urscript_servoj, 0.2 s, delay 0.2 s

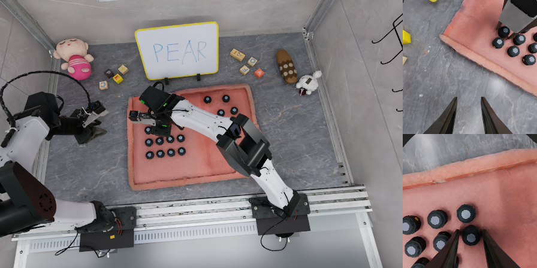R joints 49 133 106 -43 -13 -29, 317 119 25, 5 39 -92, 99 -17 -2, 42. L joints 16 94 62 -51 28 74, 316 314 79, 24 -43 -87, -86 -51 2, 42. Camera 26 -27 827, 30 -2 -95, -8 -100 0
servoj([0.8500, 2.3254, 1.8486, -0.7445, -0.2182, -0.5133]) # right
rq_move(141) # right
servoj([0.2859, 1.6355, 1.0751, -0.8817, 0.4959, 1.2874]) # left
rq_move(140) # left

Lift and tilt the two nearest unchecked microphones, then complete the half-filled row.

servoj([0.8266, 2.2115, 1.9249, -0.8807, -0.2095, -0.5064]) # right
rq_move(137) # right
servoj([0.2859, 1.6355, 1.0751, -0.8817, 0.4942, 1.2874]) # left
rq_move(139) # left
